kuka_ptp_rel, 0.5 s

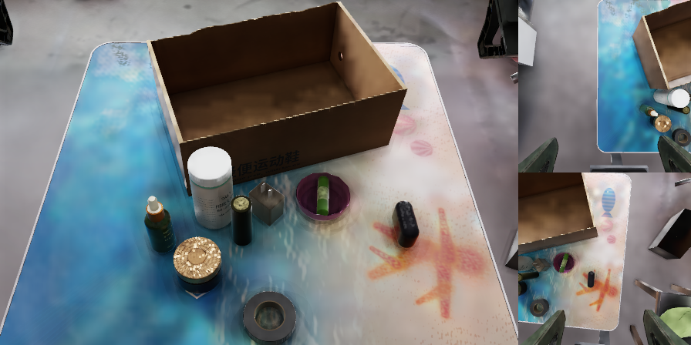R joints 4 74 92 -80 -1 -2, 277 -207 289, 47 5 -88, 10 -99 0, 74. L joints 14 77 98 -85 6 11, 269 279 302, 45 1 -89, 2 -100 0, 92. Camera -81 21 554, 63 0 -78, 1 -100 0

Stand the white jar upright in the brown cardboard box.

R: PTP_REL {A1 14.25, A2 0.94, A3 -3.17, A4 5.02, A5 4.73, A6 7.72}
